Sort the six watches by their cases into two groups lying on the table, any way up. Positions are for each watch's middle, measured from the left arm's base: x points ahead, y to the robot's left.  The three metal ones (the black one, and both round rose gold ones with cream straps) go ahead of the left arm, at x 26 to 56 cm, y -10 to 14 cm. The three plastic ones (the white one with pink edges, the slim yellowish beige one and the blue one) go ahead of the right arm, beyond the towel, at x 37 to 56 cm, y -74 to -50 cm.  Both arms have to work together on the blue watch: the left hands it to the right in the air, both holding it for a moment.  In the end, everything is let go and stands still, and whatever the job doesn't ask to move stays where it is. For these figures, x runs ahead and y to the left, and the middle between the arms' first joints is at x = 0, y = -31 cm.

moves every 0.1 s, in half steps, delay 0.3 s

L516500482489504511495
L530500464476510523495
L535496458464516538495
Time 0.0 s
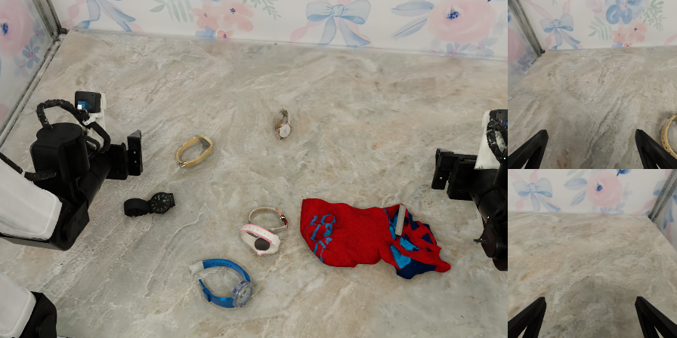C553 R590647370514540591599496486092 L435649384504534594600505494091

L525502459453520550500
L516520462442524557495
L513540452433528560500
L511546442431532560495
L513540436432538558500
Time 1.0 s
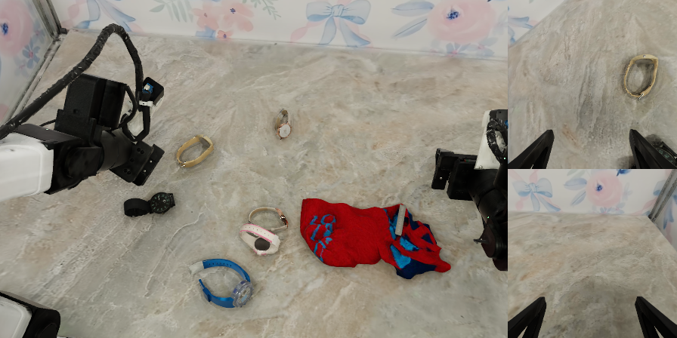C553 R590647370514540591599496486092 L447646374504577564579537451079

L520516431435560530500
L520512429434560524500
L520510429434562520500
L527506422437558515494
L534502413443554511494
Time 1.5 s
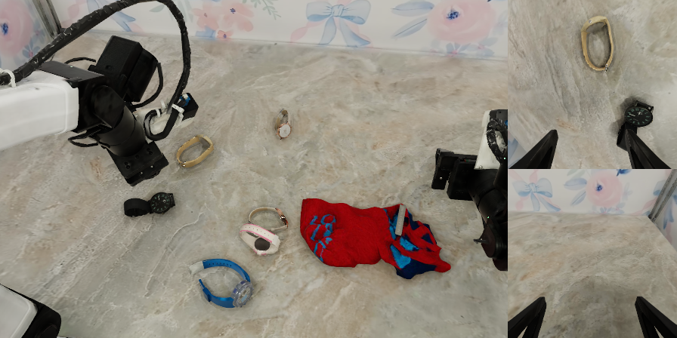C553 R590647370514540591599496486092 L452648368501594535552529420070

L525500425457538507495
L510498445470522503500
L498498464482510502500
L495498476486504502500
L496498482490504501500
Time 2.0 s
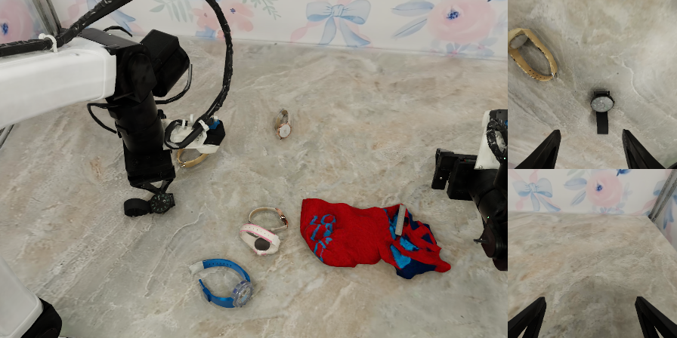C553 R590647370514540591599496486092 L459649358500600506521505402063

L496496484490502501500
L499498490492502499500
L499498494
hold
hold
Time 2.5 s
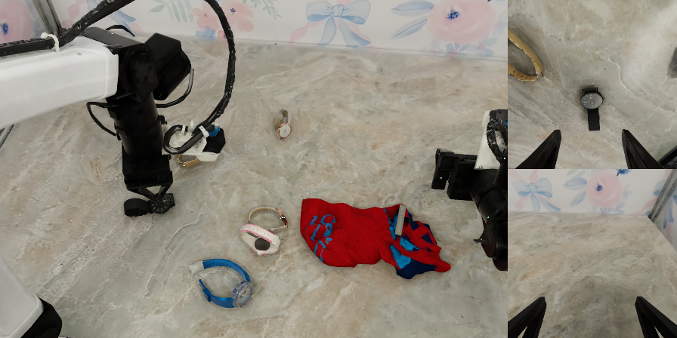C553 R590647370514540591599496486092 L459648356499600501519501402063

hold
hold
hold
hold
L501536508502492500500
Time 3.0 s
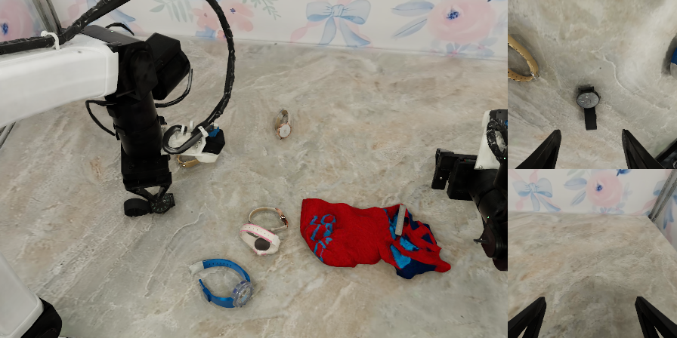C553 R590647370514540591599496486092 L459648355500600499519499402063

L499570512502486500500
L499592510500486502500
L499596506500488502500
L503570512506492499500
L503550512508494497500
L501528512508494497500
L499518508506494499500
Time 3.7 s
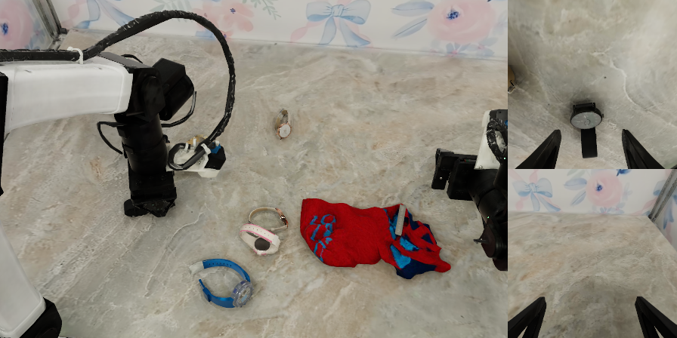C553 R590647370514540591599496486092 L458661355499600496523497403063

L498512502504494500500
L498512496
L495512493500496502494
L495510493500496502494
L495506495500496502488
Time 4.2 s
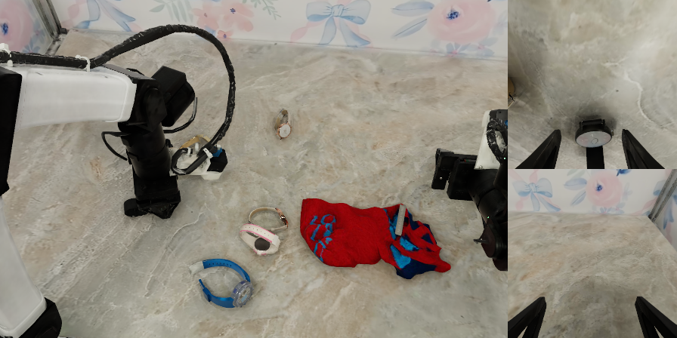C553 R590647370514540591599496486092 L459665357501600500524500403063

L498502498500498502488
L498500500500500502488
L498500500500500502488
L500500500500500502488
L500500500500500502488
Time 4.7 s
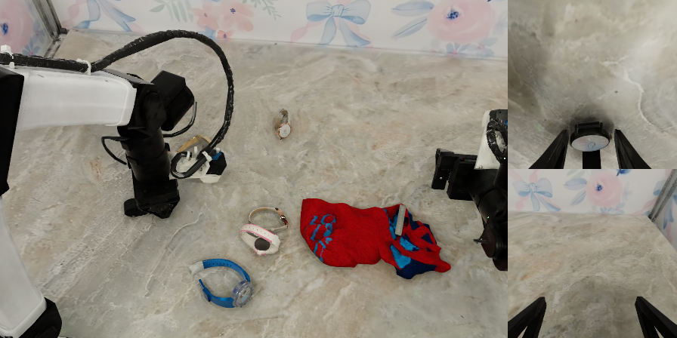C553 R590647370514540591599496486092 L458666356500600499526499403046

L500500500500500500494
L500500500500500500494
L500476500500502500494
L500452500500502500504
L495418505
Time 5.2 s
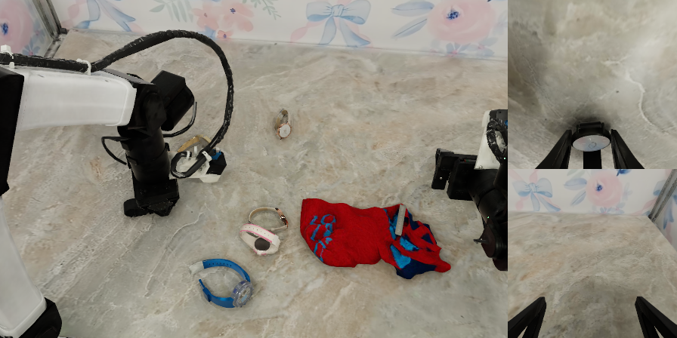C553 R590647370514540591599496486092 L458666357500600500526500403040

L493388513
L482386518
L468402516
L470440501
L481468490496504502500
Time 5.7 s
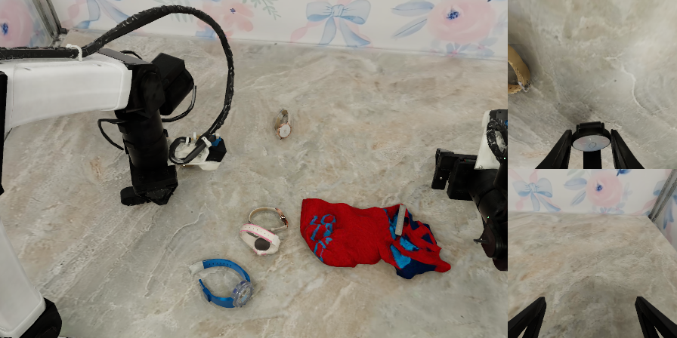C553 R590647370514540591599496486092 L458654360500600501527501404040

L493480489498506500500
L497482494
L500482498
L500482500
L500482500
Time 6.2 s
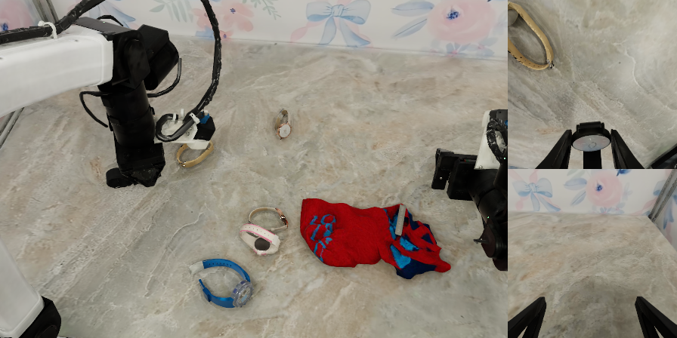C553 R590647370514540591599496486092 L455649360499600499528499404040

L500486502
L502490504
L502496504
hold
hold
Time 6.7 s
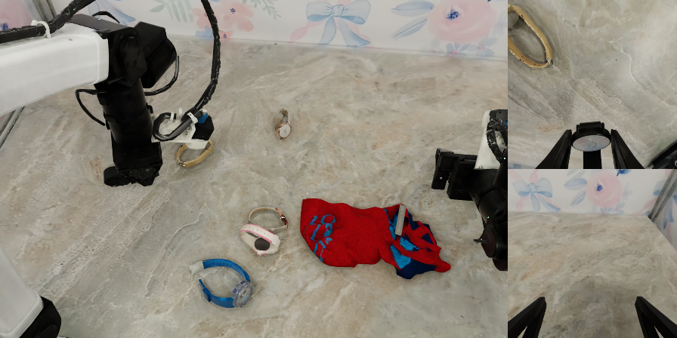C553 R590647370514540591599496486092 L454647359499600500525500403040

hold
R468500504498500498500 L475500527
R434498506496498498500 L452500554
R402498507489494495500 L418500588
R396494510487496493500 L401512604496504502500
R401486512481494490500 L395532605492508503500
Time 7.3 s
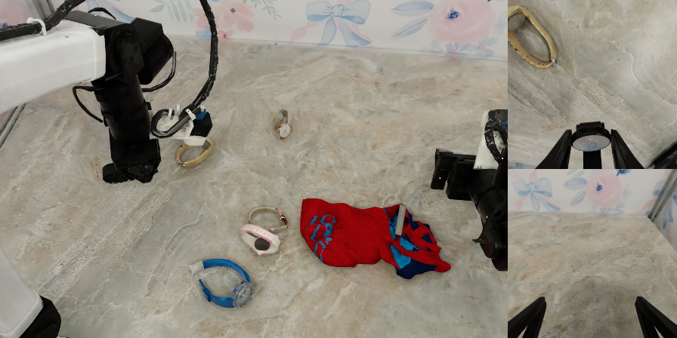C553 R586648370513541590599494488092 L451645363500600502527502404040

R404490509474492487500 L397548601492510503500
R406496505468490484500 L427586569492512503500
R403504499462486482500 L456616539492512501500
R403514495460482483500 L485610514492510501500
R402526491457480481500 L499592506496508500500
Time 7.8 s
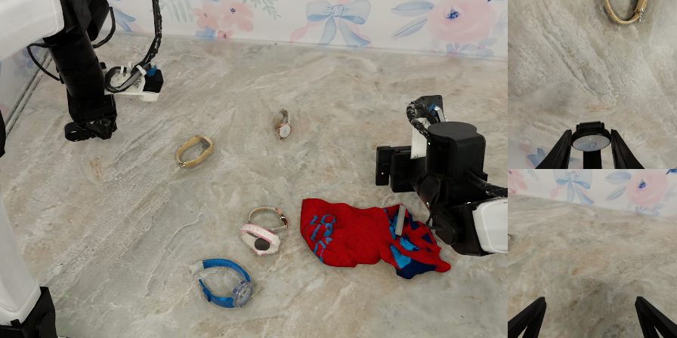C553 R563646373504548587599489501092 L431647385500600503531503405040

R402536487456476481500 L505566505498506500500
R400534485456474481500 L504554504
R398526488458472483500 L504546500
R394522488460468485500 L505542493
R389524485460464487500 L505536489494502501500
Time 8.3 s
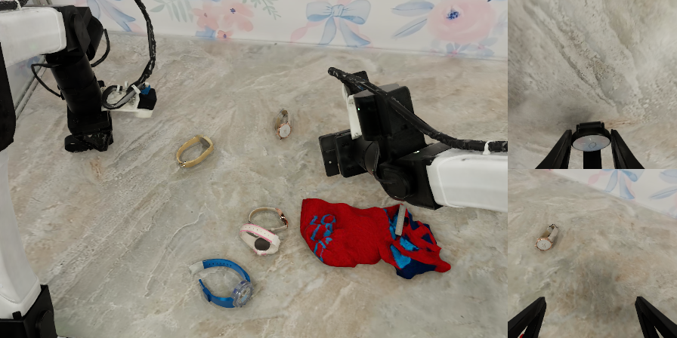C553 R539644376495564577596482521092 L427660388500600502527502404040

R389526483460460488500 L505534489492502501500
R389526481462458488500 L505534487492502501519
R387524481465456490500 L505532487492502501519
R385522479465456492500 L505500487492502501512
R385522477467456494500 L503462492
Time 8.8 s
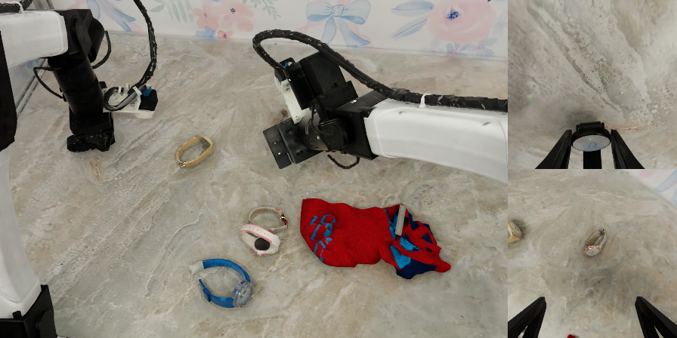C553 R514644379484578560587482546092 L427662389500600503526503404045

R387522477469460496500 L500436496498486500500
R388522475471464495500 L498424500500470500500
R394522474475474495500 L496430496500448500500
R402522475479482494500 L493432493500432500500
R442524470483488492500 L491436493500422500500
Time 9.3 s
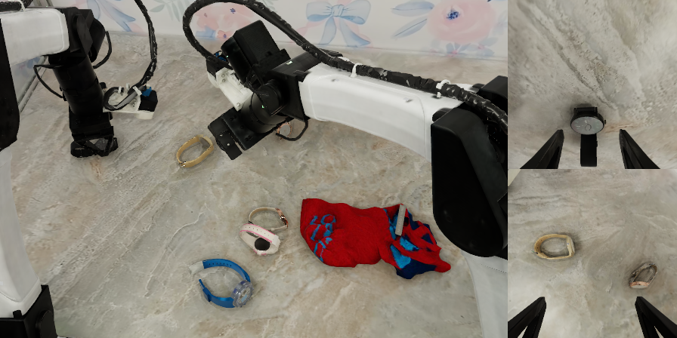C553 R489643382471585545573489567092 L427660388500600499529499404058

R481526472485494492500 L487436493502418500500
R507526473485498492500 L475438497502418500500
R508520483489500493500 L463442496502418500500
R505516487492500497500 L470450498504440500500
R503514492492500497500 L483460496504462500500
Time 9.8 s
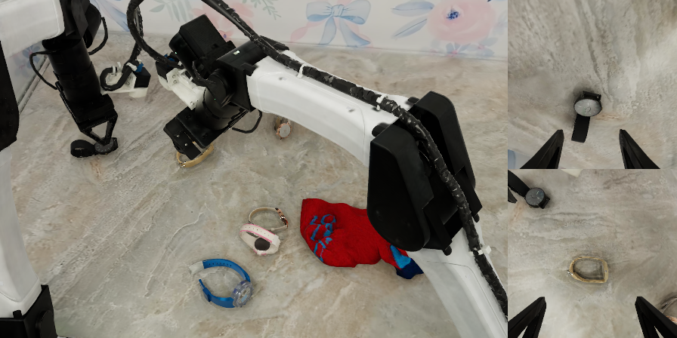C553 R475644380469587538567492574092 L426654388500600496564497423058

R501512494494500499500 L496468496504480500500
R499510494 L500468500506488499500
R502508496 L500468502506490501500
R502504498 L500468502506492501500
R502504498 L500470504508494499500
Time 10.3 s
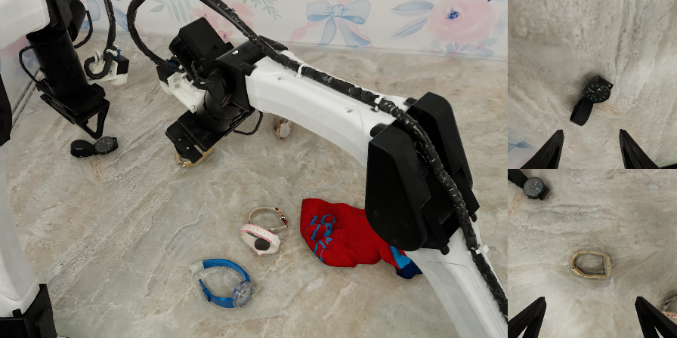C553 R476646379470589536567493574092 L422652387500600495580497440058

R502504498 L500478504506498499500
L500488502
hold
L500506500
L500506500
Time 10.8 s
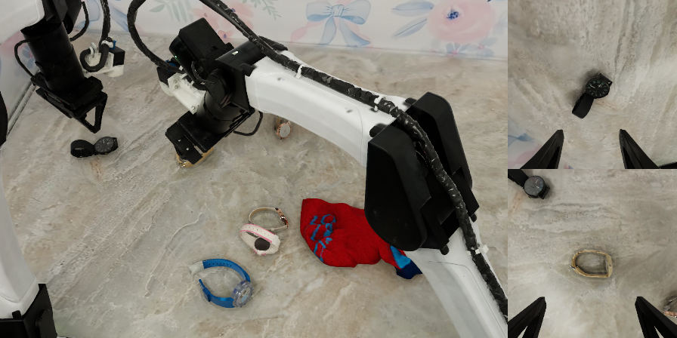C553 R476646379470589535567493574092 L422647387500600498582499443058

R498496502 L500506500
R498496502 L500506500
R498496502 L500506500
R498494502 L500506500
R498496502 L500506500
R498496502 L500506500
R498494502 L500506500
R489518511 L500506500
R480542520 L500506500
R469570530502498500500 L500504500
R464588536 L500504500
R471574532 L500504500
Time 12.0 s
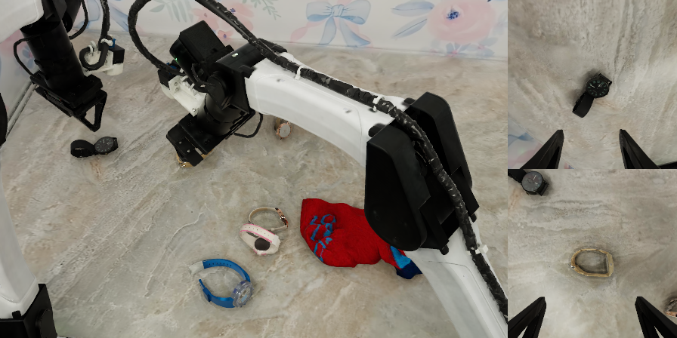C553 R476648379470589534567493574092 L422647388500600499582499443058

R477550525 L500504500
R482522518 L500504500
R482510520506498503500 L500504500
R486504516504498504500
R491506511
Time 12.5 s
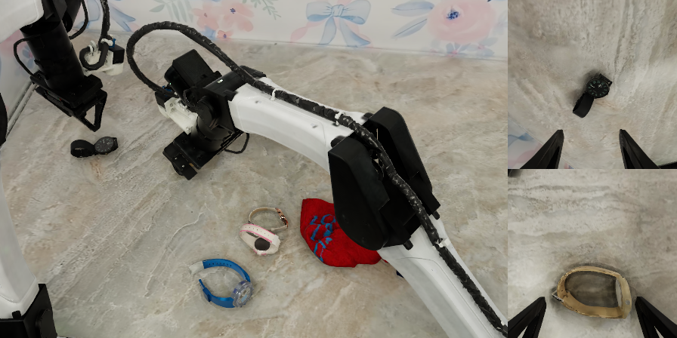C553 R472663383472590533567494574092 L422647388500600499582499443058

R496506504
R496504502
R496504502502498500494
R496504502502498500494
R496504502500498500488
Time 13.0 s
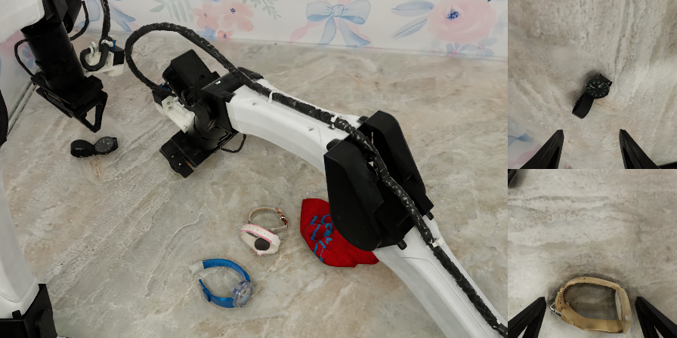C553 R470664385470589534567493574092 L422647388500600498582499443058

R498504502500498500488
R500504500500498498488
R502502498500500498488
R502500498500500498488
R504500500500500498488
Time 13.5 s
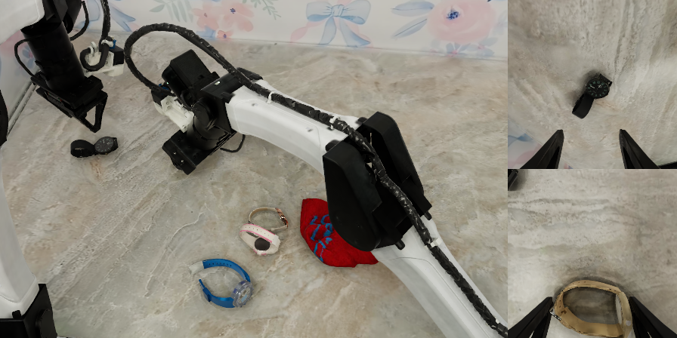C553 R469664385470589535566493575073 L422647388500600498582499443058

R504500500500500498494
R502500500500500498494
R502478500500500500494
R502454500500500500504
R508420499502500504500
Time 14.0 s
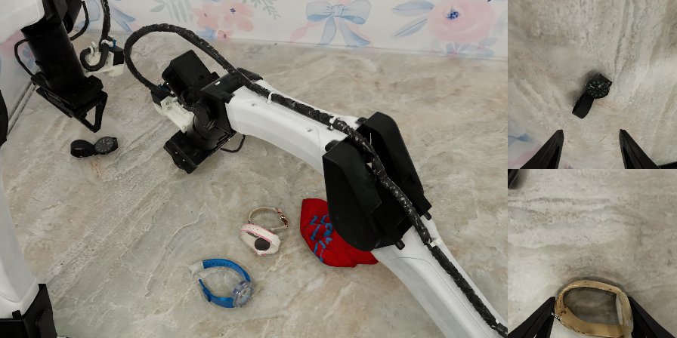C553 R469664385470589535566493575070 L422647388500600498582499443058

R512398499507500505500
R529404493505500505500
R538388494507500507500
R530396499509500509500
R517414504509500509500
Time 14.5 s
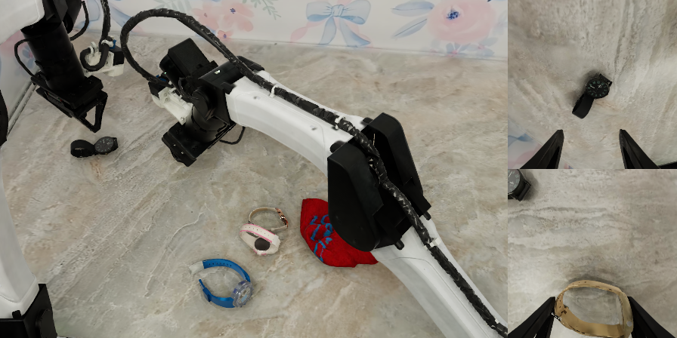C553 R470658385471589534565493575070 L422647388500600498582499443058

R504446502507500507500
R502468496503500506500
R502470496
R500468496503500506500
R496462498505500505500
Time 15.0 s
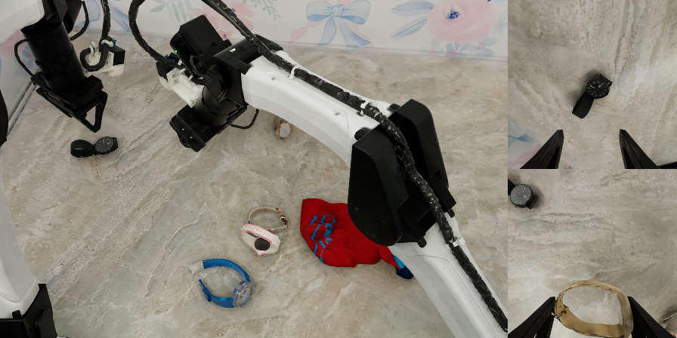C553 R474649385469588537566492575070 L422647388500600498582499443058

R494460503507500507500
R496470502505500505500
R498486502
R498504502
R500514500
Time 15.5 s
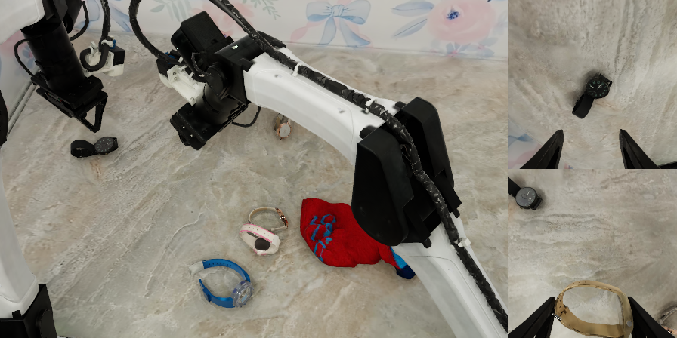C553 R474644385467587538566492575070 L422647388500600498582499443058

R500514500
R500512500
R500512500
R500514500
R500512500
R500512500
R500512500
R536512498 L529500503
R572512496 L561500507502496500500
R622502492 L592500511504490498500
R646456507509500505500 L612500513505484495500
R649424517518498512500 L612500515507476491500
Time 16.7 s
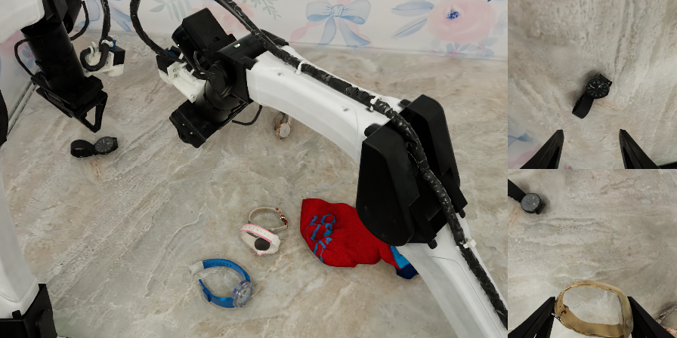C553 R478651382470589534566494575070 L424648388500600498582499443058

R643424516519496512500 L609500518509468489500
R640444506515492510500 L609498520511464487500
R641464498511490505500 L611498519510462485500
R646474493508490503500 L615498521510462485505
R648472491506490501500 L617498523510462483505
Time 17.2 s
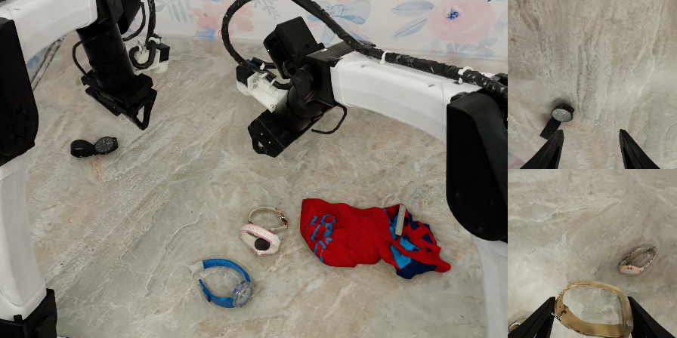C553 R513648382472589535569494572070 L447648389504600502586498449058

R648470489506488501500 L615498523510462483500
R645470487506488501500 L613498521510462483500
R648478477504486502500 L613498523508462483500
R648484471500486500500 L615496523508462483500
R647486469500484500500 L615498523508462481500
